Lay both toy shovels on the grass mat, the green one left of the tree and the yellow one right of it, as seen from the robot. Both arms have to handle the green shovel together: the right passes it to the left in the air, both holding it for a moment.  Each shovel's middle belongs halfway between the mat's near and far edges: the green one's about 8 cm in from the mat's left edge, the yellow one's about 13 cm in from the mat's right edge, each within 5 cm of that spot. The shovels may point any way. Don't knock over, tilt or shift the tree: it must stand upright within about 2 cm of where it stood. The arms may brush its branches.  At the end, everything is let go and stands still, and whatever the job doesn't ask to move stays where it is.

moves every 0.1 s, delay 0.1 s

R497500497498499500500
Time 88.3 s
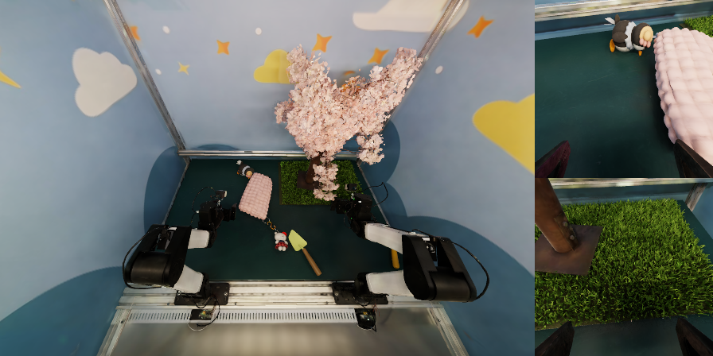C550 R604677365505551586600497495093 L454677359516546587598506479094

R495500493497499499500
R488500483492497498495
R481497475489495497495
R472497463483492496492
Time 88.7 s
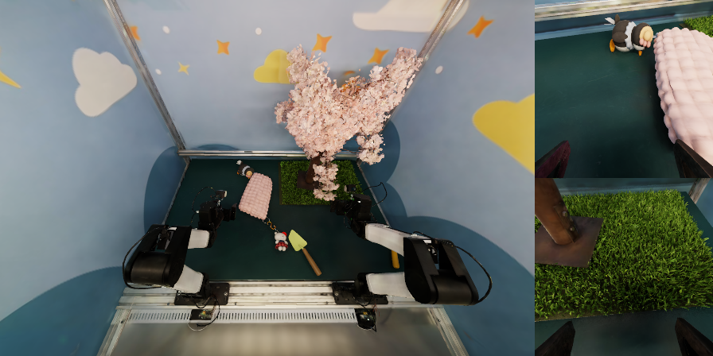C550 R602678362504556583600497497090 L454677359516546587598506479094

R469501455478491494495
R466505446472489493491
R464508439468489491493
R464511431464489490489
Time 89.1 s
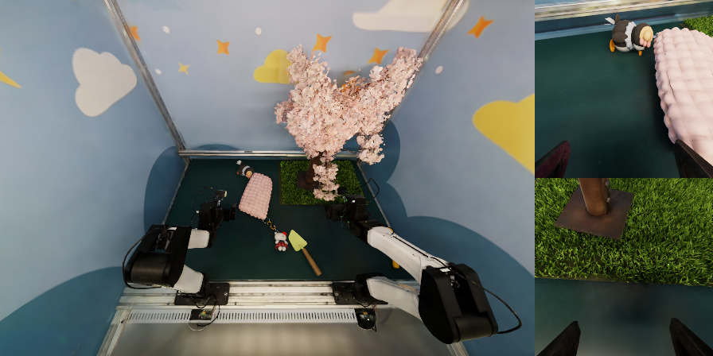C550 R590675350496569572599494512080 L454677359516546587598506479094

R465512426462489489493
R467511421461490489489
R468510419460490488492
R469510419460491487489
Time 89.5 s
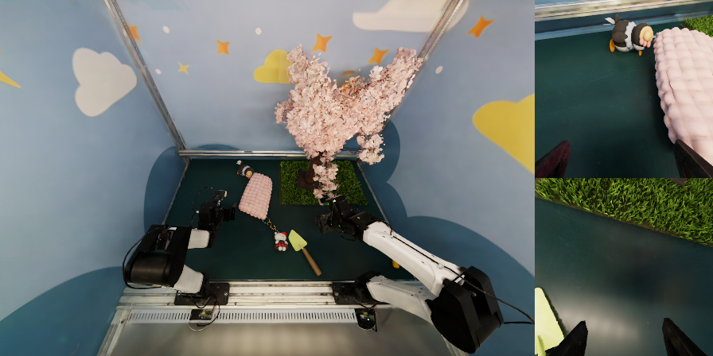C550 R573676331491589545594493533067 L454677359516546587598506479094

R471509420461491487493
R476505428465493488492
R480502436470495490495
R489500452477498492500
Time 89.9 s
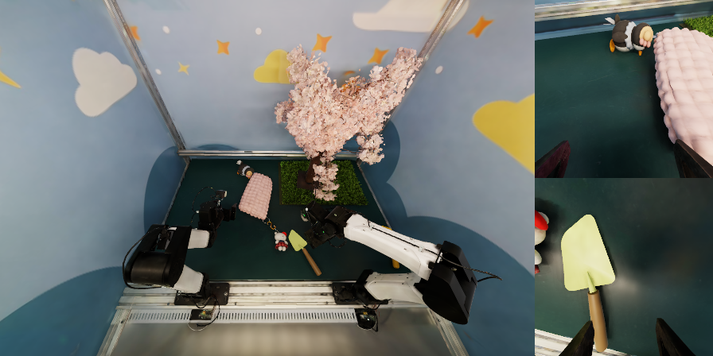C550 R560679310497599511587497549055 L454677359516546587598506479094

R495498464483500494500
R503498477489502495500
R505497485493502496500
R505497489495501496500
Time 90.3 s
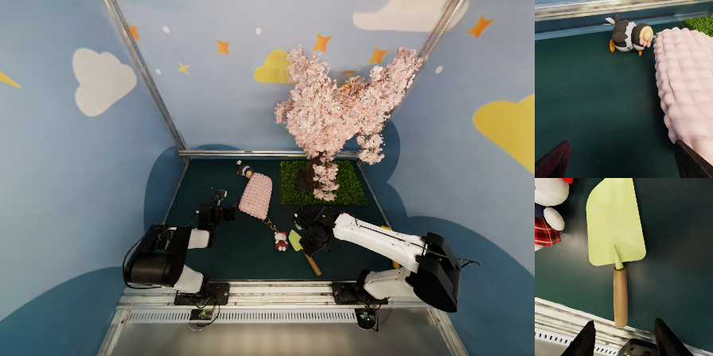C550 R556679301500600497586502551054 L454677359516546587598506479094

R505497492496501497500
R504497493497500497500
R505497493497500497500
R505497493497500497500
R505497493497500497500
R505497494497500497500
R505497494498500497500
R505497494498500497500
R505498494497500497500
R504498494497500497500
R504497494497500497500
R504497494498500497500
R503500495498500497500
R502503496497501497500
R497515500497501497491
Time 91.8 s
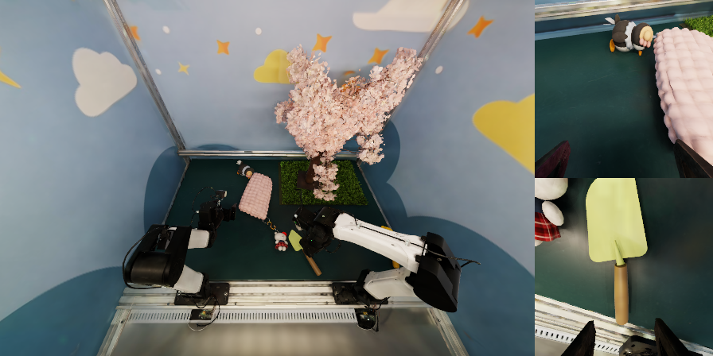C550 R556679300501600496586502550054 L454677359516546587598506479094

R492526503498501497491
R491534503498501498492
R494538501
R498535498
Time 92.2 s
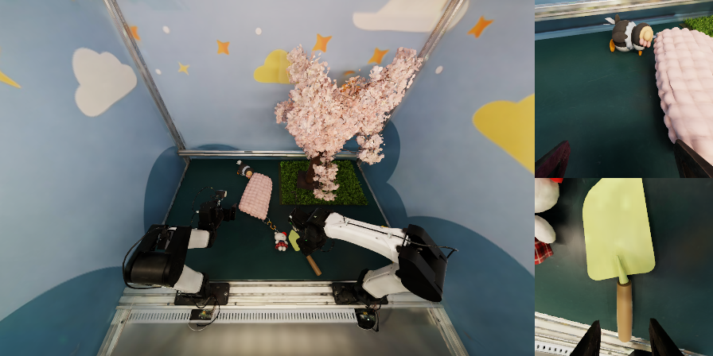C550 R554686302503600494587501550044 L454677359516546587598506479094

R499531497
R500523496
R500517496
R501510496
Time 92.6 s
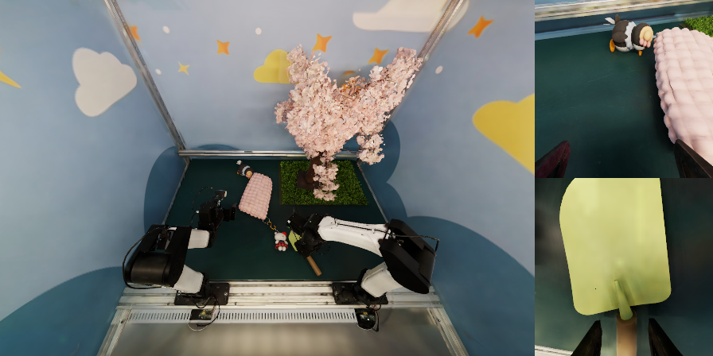C550 R554695302502600494587501550043 L454677359516546587598506479094

R502506496
R504504494
R505503493498500497500
R506503492498500497500
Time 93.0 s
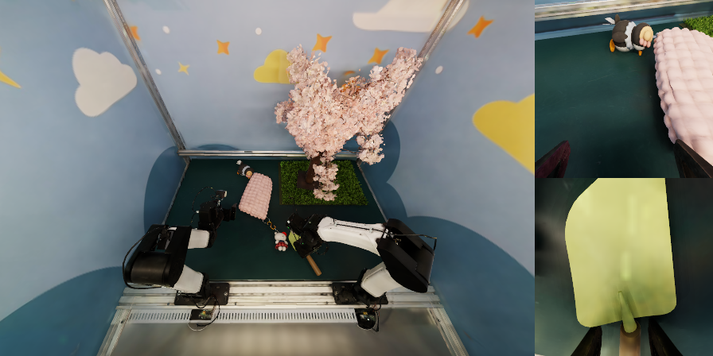C550 R552697303500600496587502550043 L454677359516546587598506479094

R507503492497500497500
R507503492497500497500
R507503492497500497500
R507503492497500497500
R507503492497500496500
R507503493497500496500
R507502493497500496500
R507502492497500497500
R507502492497500497500
R507502493497500497500
R508502490498500497493
R510502487498500497493
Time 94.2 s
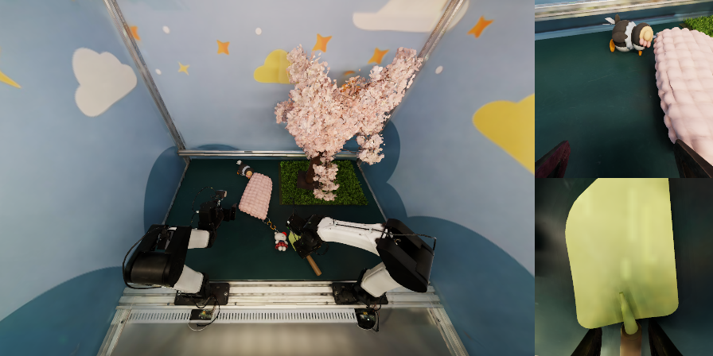C550 R552697303501600496587502550041 L454677359516546587598506479094

R509502488498500497490
R507499491498500498494
R505498493
R505498493
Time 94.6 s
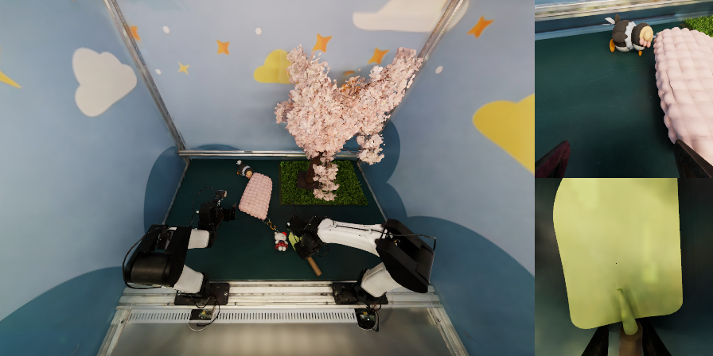C550 R553698301502600495587501550031 L454677359516546587598506479094

R505498493
R506498493
R506498493498501498469 L503498498
R505498494499501498469 L505497496
R504495494498500498483 L515489487498502500500
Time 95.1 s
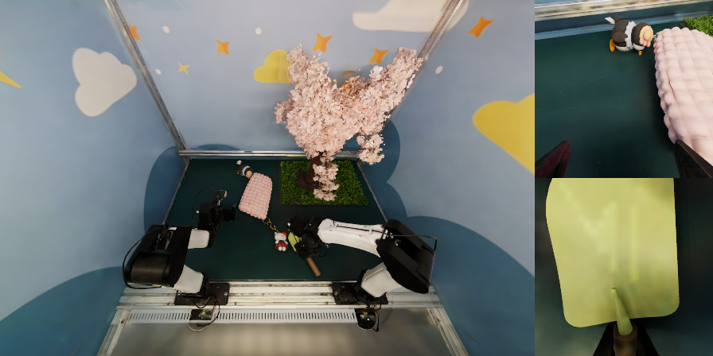C550 R554698301502600495587501550018 L454678359516546587598506479094

R504492495498500498483 L524481480497504501500
R504478496498501498483 L537472468496505501500
R503465497 L545474459493505501500
R493453510500509499490 L551485450488505502490
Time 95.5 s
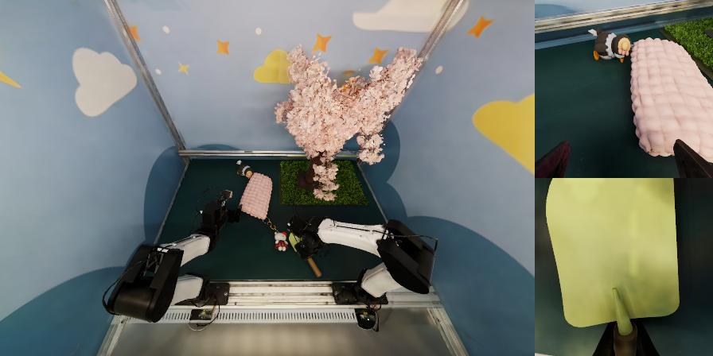C550 R554696301503600494587501550018 L465669353523545586596506471094

R487449520499517499490 L551494446485504503490
R481462532497528498490 L551500445485503504483
R479478538495537496490 L550503445486502505488
R478494540493542494490 L547505448487500505482
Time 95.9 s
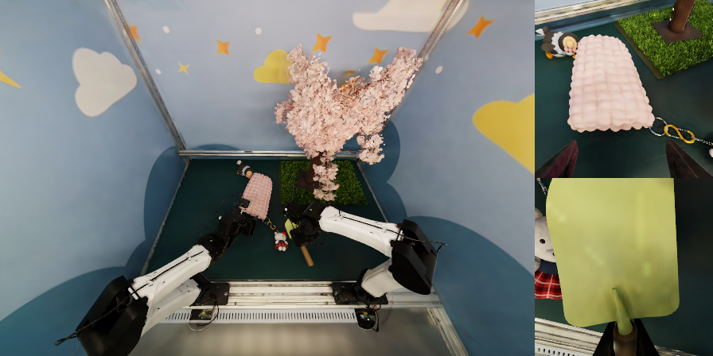C550 R545681310496600498594504535018 L488664335535554577590504456077

R476498540493544495490 L544504452489499505487
R474495541495544496490 L536503462491497504486
R473494542495544497490 L529502469493496503492
R478495536495540497490 L516499482496494502494
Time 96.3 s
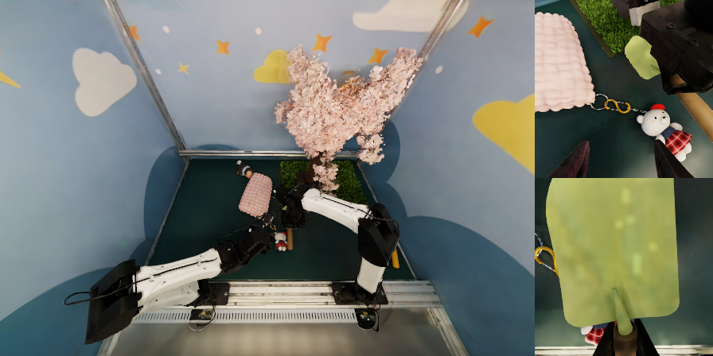C550 R533680325496600496600504494018 L507666317539564566585504447057

R483497530495536496490 L508497491498494500500
R493499516494527495490 L501496499500494500500
R498500508494520495490 L499495502501495500500
R504501499495512495490 L500494503501497500500
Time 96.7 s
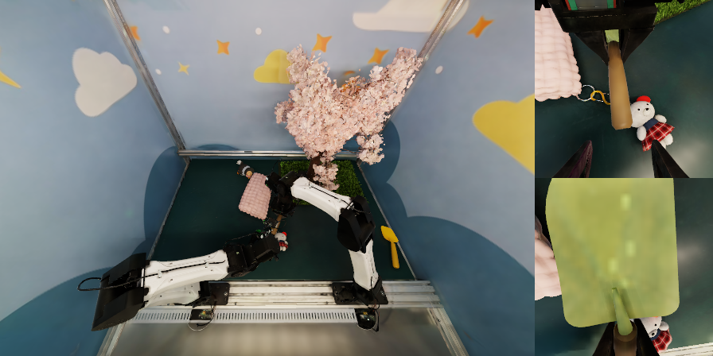C550 R523678336493600498593506463018 L510667313536567565586503449053

R507502497495507496490 L501493503
R508503496496504496490 L501493502
R507503497496503497490 L501493502
R506503498497502497490 L501493502
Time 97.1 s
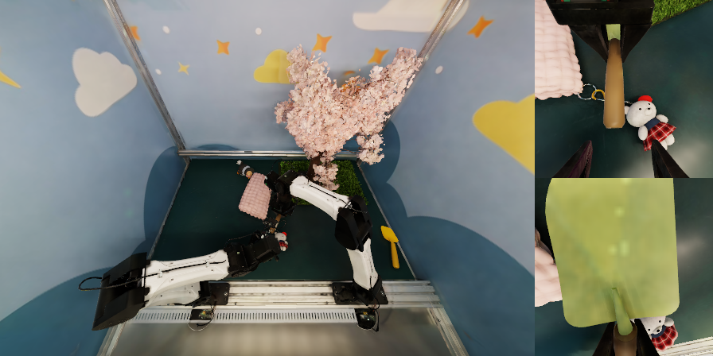C550 R523678336494600496590504457018 L509668313535567565587503450053

R506503498497502497490 L501493502
R506503498497502497490 L501493502
R506503498497502497490 L501494502
R506503498497501497490 L501495502
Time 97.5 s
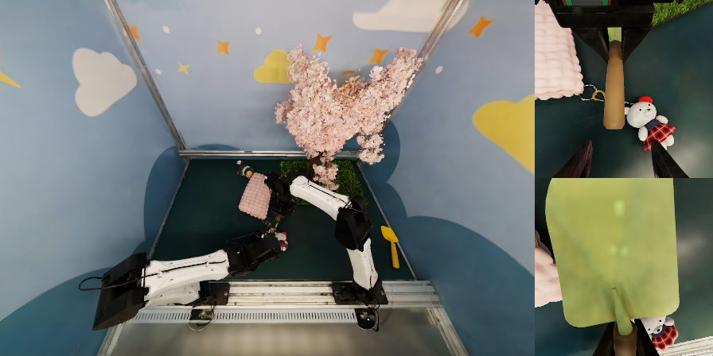C550 R523678336494600496590504457018 L510667314535567566587503451053

R506503498497501496490 L500497501
R506503498497501496490
R506503498497501497490
R506503498498501497490
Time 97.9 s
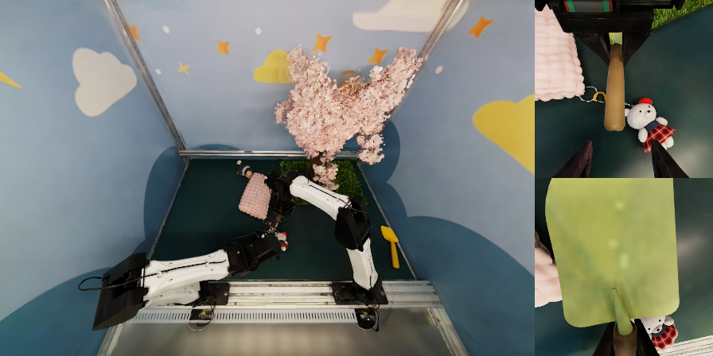C550 R523678336494600496590503456018 L510666314534567566587503451053

R506503498498501497490
R506503498498501497490
R506503498498501497490 L501500503
R506503498498501497490 L501503505
R506503498498501497490 L502510514501500499493
R505503499498501497490 L504517522500501499493
R504503499498501497490 L506522525500501499493
R502502500 L509526522500503500500
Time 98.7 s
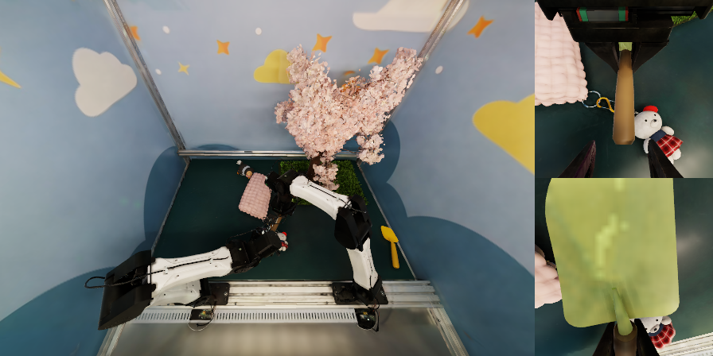C550 R524678335496600494590501456018 L510668319532566567589504454046

L510520513500505499500
R500497502 L509514509500505498500
R500497502 L506507504500504498500
R500498502 L504506501500503498500
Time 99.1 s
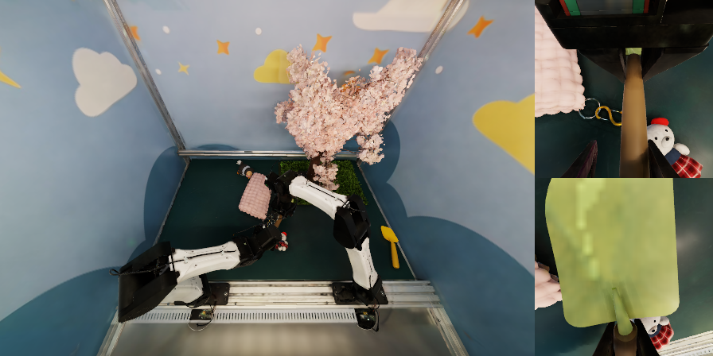C550 R525679335497600492589499455018 L512673324533566567588504453044

R500498502 L502507499500503500492
R499498502 L501508499499503500492
R499498502 L500509498499503501495
R499498502 L499509498
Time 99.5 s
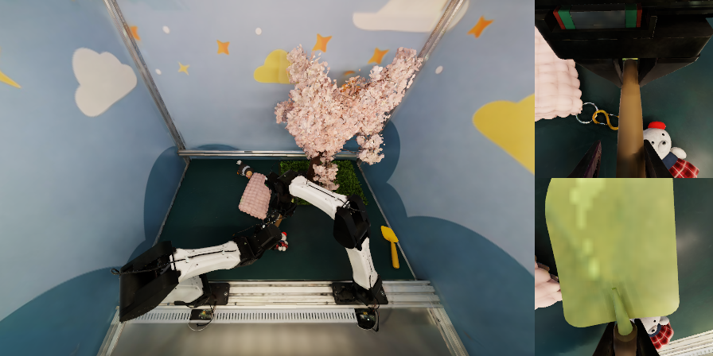C550 R525679334497600492589499455018 L513672324534565567588503452037

R500498502 L499509498
R500498502 L499509498
R500498502 L499509498499502500464
R500498502 L499509498499502500464
R502499500 L496509500499500502479
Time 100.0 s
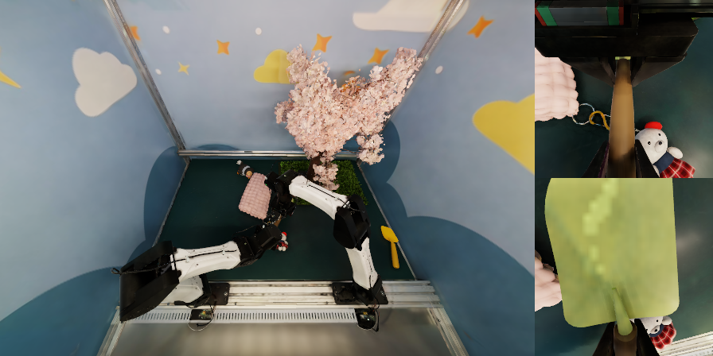C550 R524678335496600493589500454018 L514672324536565567587502451021

L495509499499500502479
L495509499499500502479
L495509499
L495509499
L495509499
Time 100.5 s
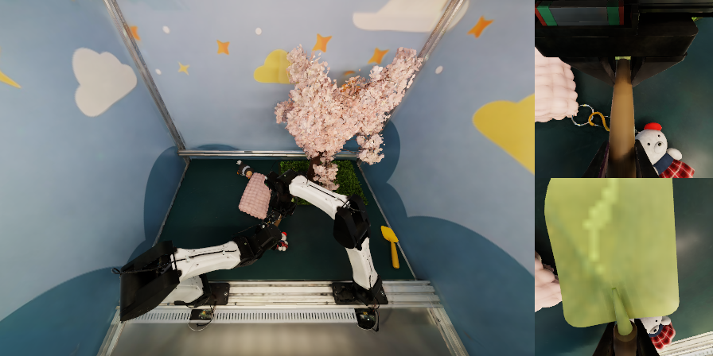C550 R525678335497600493589500454018 L514672324536565567587502451021

L494509499
L494510499
L494510499499500503490
L494510499499500503490
L495510499499500503490
L494509499
L494510499499500503490
L494509499499500503490
L494509499499500503490
L494509498499500503490
R500500500500499500540 L494509498499500503490
R500500499500499500540 L494509498499500503490
R500500500500500501534 L494509499
R498500502 L495508499
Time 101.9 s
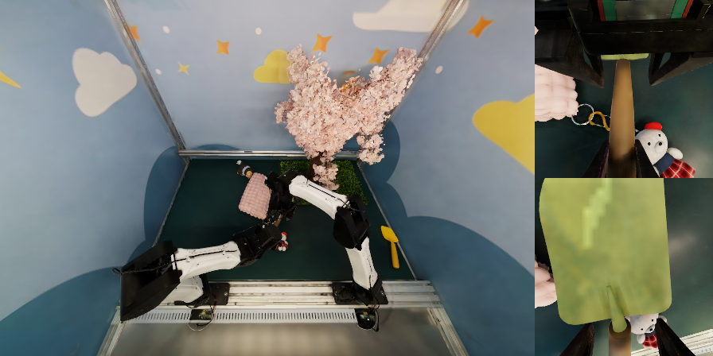C550 R525678335498600492590498456057 L514673324536565567587502451021

R497500503 L496506500
R497500503502502501500 L497504500
R497500503502503501500 L497503500
R497500503502503502500 L497503500
R497497503502503502500 L498503500
R497494503502503502500 L498503500
R499481502502502501500 L497503500
R501469501502502501500 L498503500
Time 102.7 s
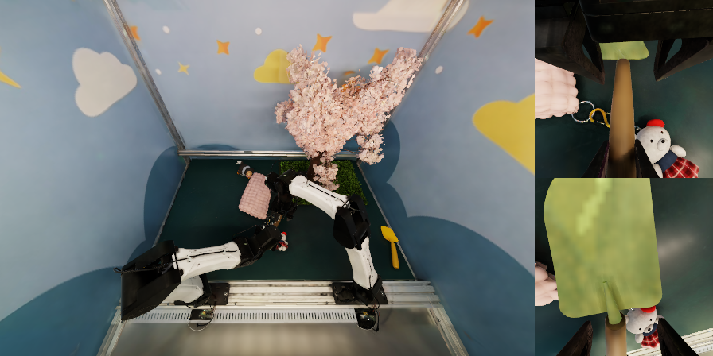C550 R526678334499600492590498457059 L513674324535566566587503451021

R517469492505501499500 L498503500
R536477481506500496500 L498503501
R559489470507498493500 L500503505
R566494472511497495500 L501503510500499501490
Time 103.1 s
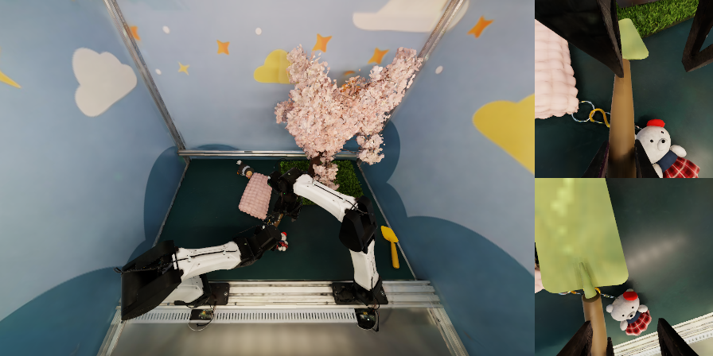C550 R533672329503600491591493459059 L513674324535566566587503451021

R570503479513497497500 L508502526500496500490
R570510485514497498500 L517497540501494498490
R570513490515497498500 L529492558502492497490
R571512492515496498500 L536490569503491495490
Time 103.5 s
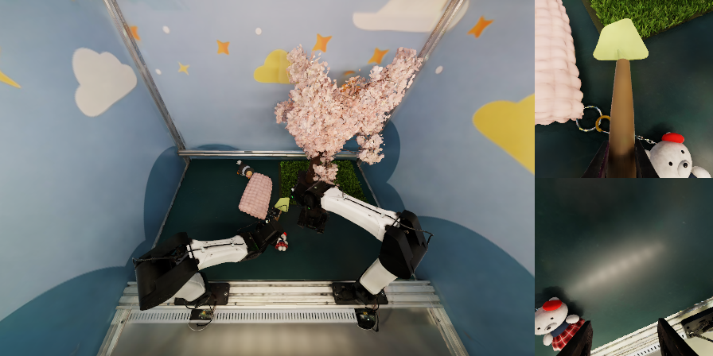C550 R560674316512599495591487462059 L513678331528569567590506456021

R572509495515495498500 L539490576503490495490
R574507496514495498500 L537492579503489496490
R576505497514494496500 L535494578502489497490
R577504496513492495500 L531497577501488499490
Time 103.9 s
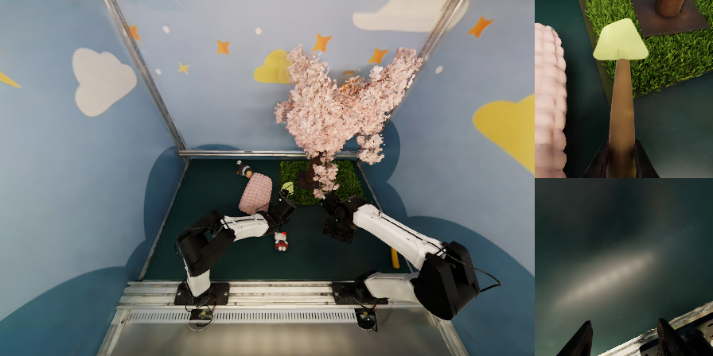C550 R586677310515599502591487461059 L526677356522567571594504467021

R577503497512491494500 L525503570500487500490
R577503498511489494500 L520509564499487501490
R575503499510488493495 L511519547499490502490
R574503500510486492495 L505526535498492502490
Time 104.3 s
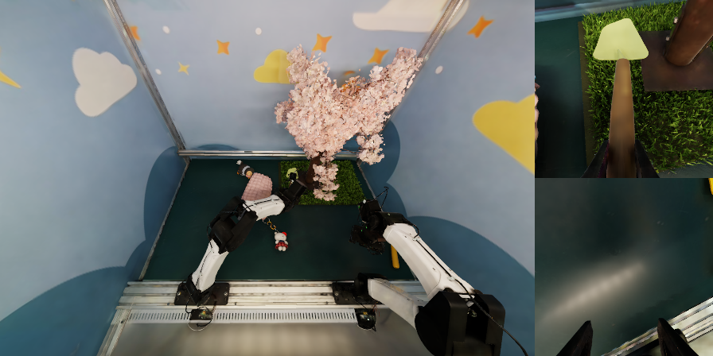C550 R613678304519598508590485459059 L537677380516565574597502478021

R574502502511485492495 L498531519498494502490
R576501504512484492500 L497530513499496501490
R569500507512484492500 L497520508500497500490
R563500510511484491500 L499511508502497499490
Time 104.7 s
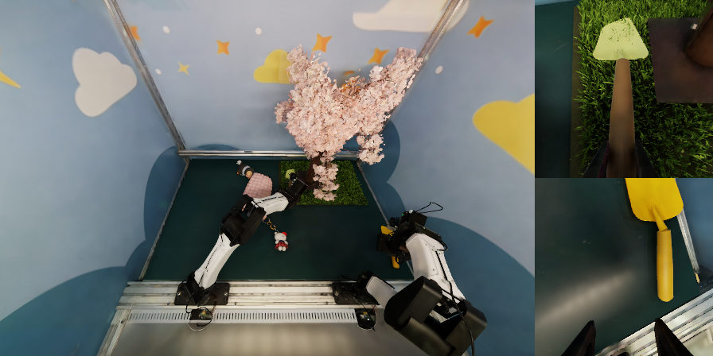C550 R637680297523597511590483460054 L538687385511568573598504482021

R547496516511485491500 L498509507
R537491520512488491500 L498508506
R525489521511492491500 L497507505
R518489519510495493500 L497507504
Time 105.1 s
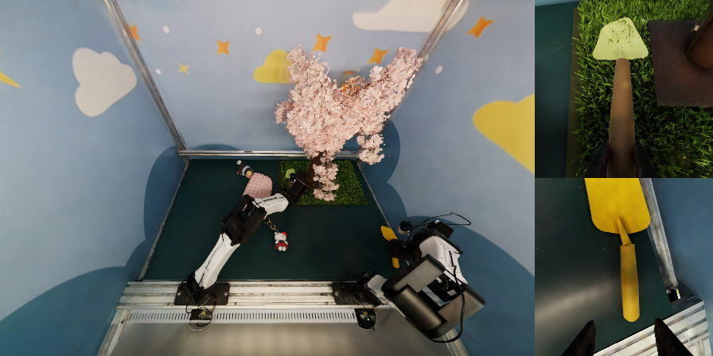C550 R649682296523596515594482470054 L538688386511566574598504482021

R513491517509498494500 L497507504
R512492515509500495500 L497507504
R511492515509501495500 L497507504
R511492514509501495500 L497507504
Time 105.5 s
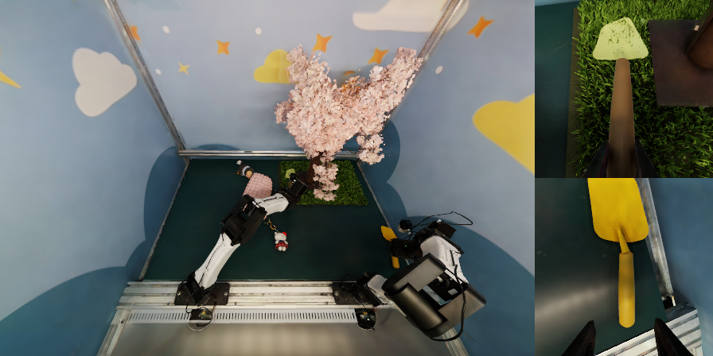C550 R650682297523596517595482474054 L538688386511566574598504482021

R511492514508501495500 L497506504
R510492513508501495500 L497505503
R510492513508501495500 L496504501
R510492513508502495500 L496504501
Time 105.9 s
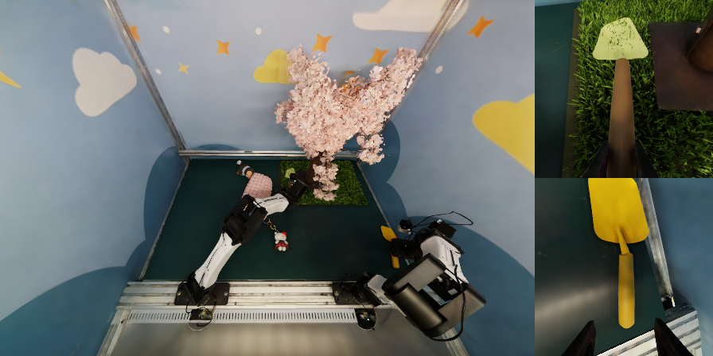C550 R650682297523596518595481474054 L539688387510566575599503483021

R510492513508502495500 L496504501
R510492513508502495500 L496504501
R511492513508502495500 L496504501
R511492513508502495500 L496504501
R511492513508502495500 L496503500
R511492513508502495500 L496504500
R511492513508502495500 L496503500
R509493511507502496500 L496504500
R507494509506502497500 L496504500
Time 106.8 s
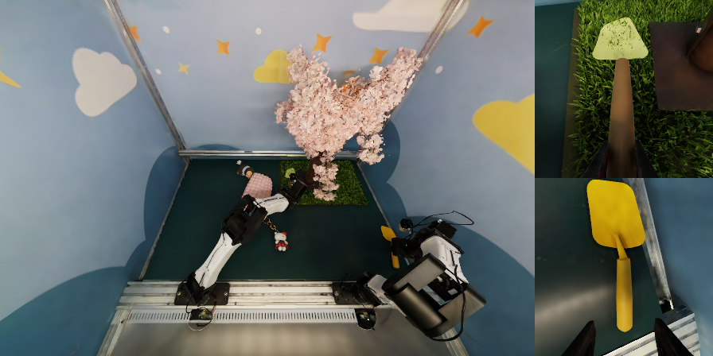C550 R652681299525595520594481474054 L539689387510566575599503483021

R505495506504501498500 L496504500
R503496504503501498500 L496504500
R503496503503501498500 L496503500
R503496503502501498500 L496503500
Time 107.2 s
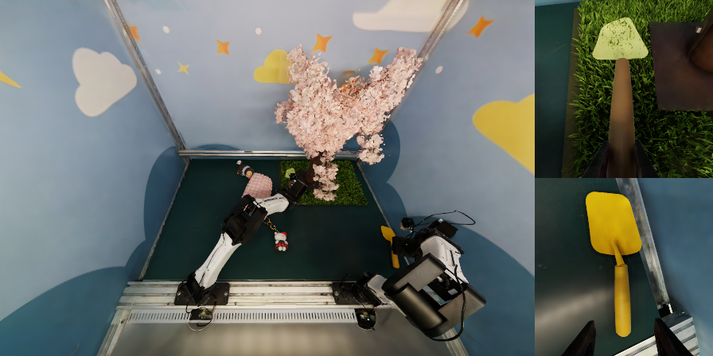C550 R652681300526594522594480473054 L539689387510566575599503483021

R502497503 L496503500
R502497502 L496503500
R502497502 L496503500
R503497501 L497503500
R502497501 L497503500
R502497501 L497503500
R502497502 L498503499
R502497501 L498503499
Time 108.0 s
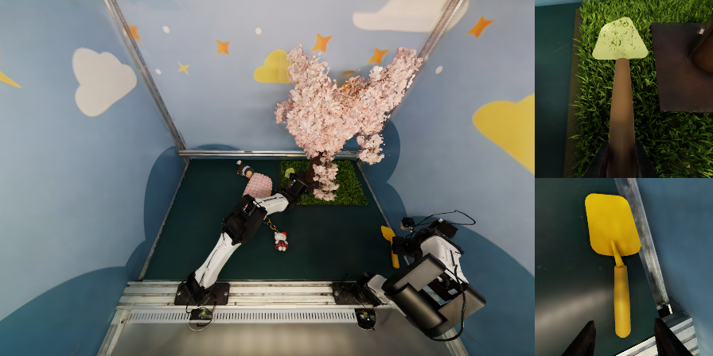C550 R653681300526594522594480472054 L538689387510565575599503484021

R502497501 L499503498
R502497501 L499503498
R502497501 L499503498
R502497501 L499503498
R502497501 L499503498
R502497502 L499503498
R502497502 L499503498
R502497501 L499503498
R502497501 L499503498
R502499502 L499503499499500501533
R502501502 L499503499499500501533
R503510505502499499500 L500501499499501500527
R503520508501498500500 L506499498
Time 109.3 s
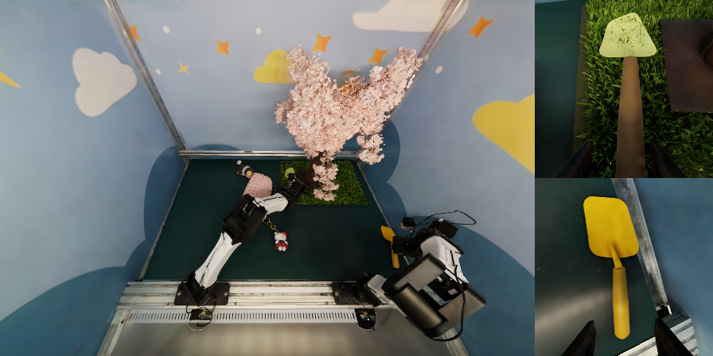C550 R653680301528593523594479472054 L536690388507566574599505486052

R503532510500497501492 L506496495500503499500
R502540511500496501492 L506493493500503499500
R504535511501497500493 L504482483500503499500
R506528511502497498500 L503470472500503499500
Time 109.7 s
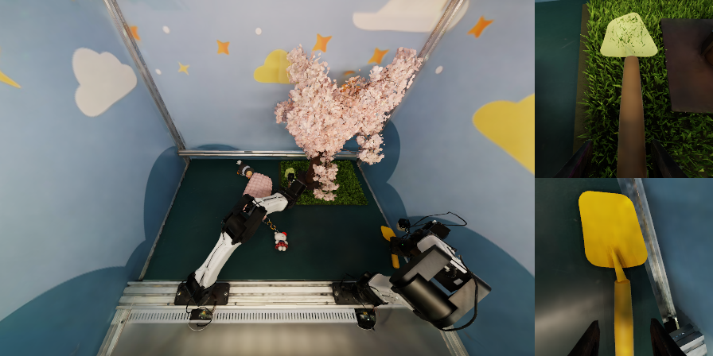C550 R654689303525594523594481473046 L536690388507566574599504487053

R507518510502498497500 L495455458500503500500
R504512508502498498500 L490440451501503499500
R501508505 L489433455504503497500
R498507502 L489430465507503494500
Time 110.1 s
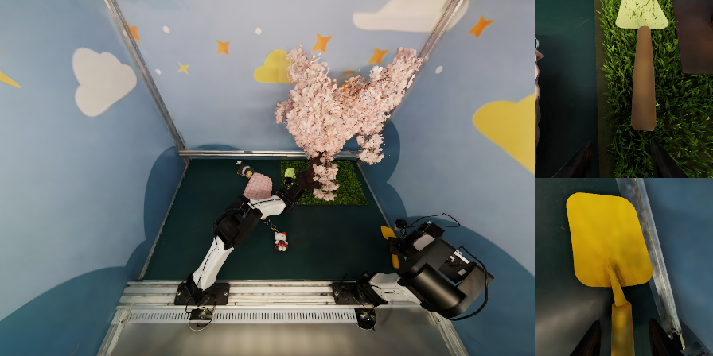C550 R657694305527593525594479473044 L530686376504572570599508486053

R495507500 L493443479508502493500
R494507499 L497460486506502494500
R493508498 L504472493505502495500
R493508498 L507477495505503496500
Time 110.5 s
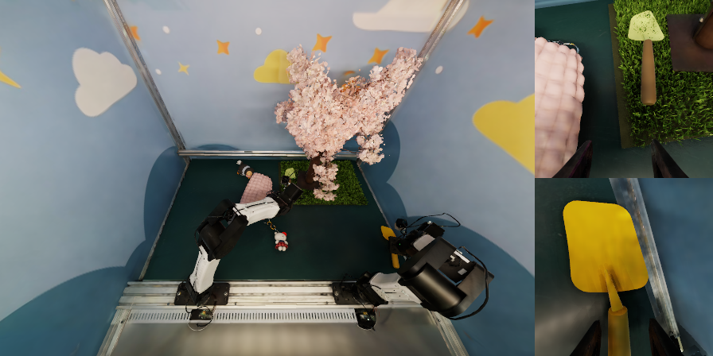C550 R658694306528592526594479473044 L525675369505570571599507487053

R493508498 L509475497506503495500
R493508498 L510474497506503495500
R493508498 L510473498506503494500
R494507499 L511472499507503494500
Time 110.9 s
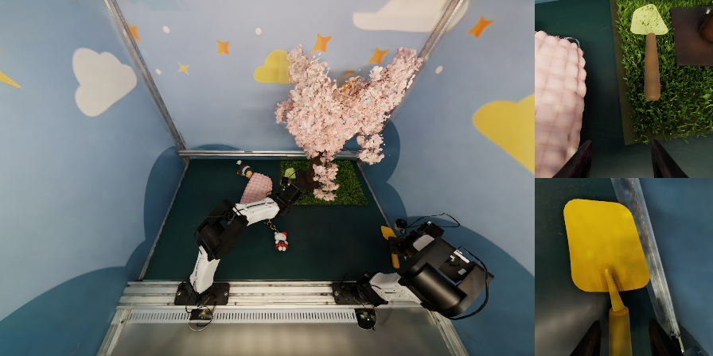C550 R657694306528593525594479473044 L524676368504571570599508487053

R497504500 L511472499507503494500
L511471499507503494500
L512470499507503494500
L512470499507503494500
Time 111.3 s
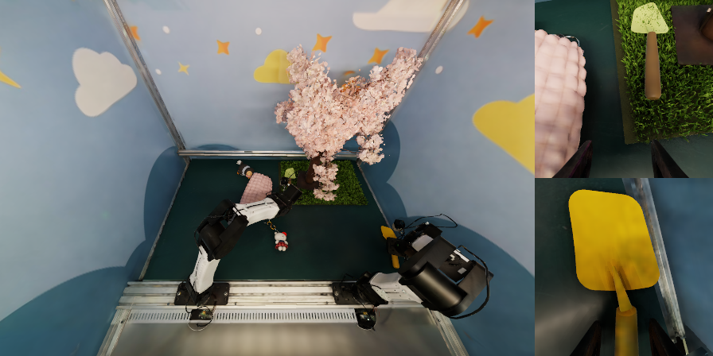C550 R656696306527593525595480474044 L524677368504571570599508487053

L512470499507503494500
L512470499507503494500
L512470499507503494500
L511472500506503494500
L509479501505502495500
L505489502503501497500
